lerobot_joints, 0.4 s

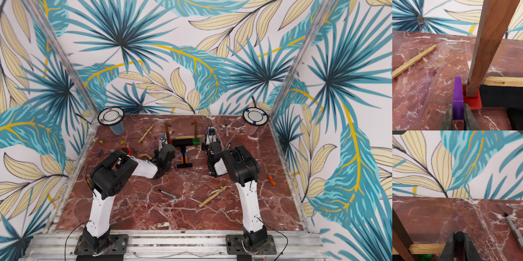R joints 21 131 56 70 16 1, 529 -150 83, 99 9 -10, 9 -100 1, 13. L joints -36 123 59 34 -40 -21, 469 94 56, 91 12 -39, 13 -99 0, 13. Camera -110 -60 911, 63 -2 -78, 0 -100 2
{"right_j1.pos": 20.9, "right_j2.pos": 130.8, "right_j3.pos": 56.0, "right_j4.pos": 69.8, "right_j5.pos": 16.0, "right_j6.pos": 0.9, "right_grip.pos": 14, "left_j1.pos": -36.4, "left_j2.pos": 122.7, "left_j3.pos": 59.4, "left_j4.pos": 33.5, "left_j5.pos": -39.7, "left_j6.pos": -20.7, "left_grip.pos": 14}

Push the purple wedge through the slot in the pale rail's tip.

{"right_j1.pos": 22.4, "right_j2.pos": 130.9, "right_j3.pos": 56.6, "right_j4.pos": 68.7, "right_j5.pos": 16.4, "right_j6.pos": 1.5, "right_grip.pos": 0, "left_j1.pos": -37.0, "left_j2.pos": 124.9, "left_j3.pos": 60.8, "left_j4.pos": 33.8, "left_j5.pos": -39.5, "left_j6.pos": -20.3, "left_grip.pos": 0}
